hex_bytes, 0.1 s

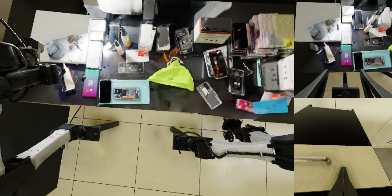R 491 924 -25, -3 87 50, -100 -3 -1, 0. L -393 485 177, 4 87 49, 100 0 -9, 70. Camera 759, -4 99 13, 100 4 0

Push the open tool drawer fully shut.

800800800800800800FFF80080080080080080040E
